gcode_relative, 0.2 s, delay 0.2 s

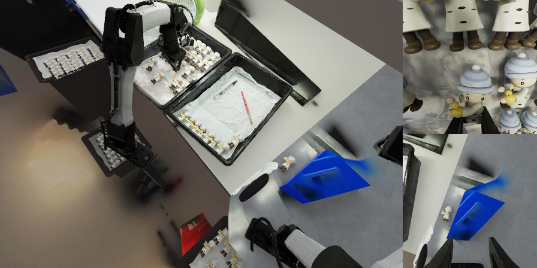R 272 -352 314, 46 1 -89, 0 -100 -1, 43. L 409 369 61, -4 -9 -99, -18 -98 10, 21. Camera -84 -76 715, 37 23 -90, 53 -85 0

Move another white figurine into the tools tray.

T1 G91 G1 X0.0 Y0.0 Z0.0 A0.0 B0.0 C0.0 S42.1
T2 G91 G1 X0.3 Y0.3 Z-0.1 A0.0 B0.0 C0.0 S0.0
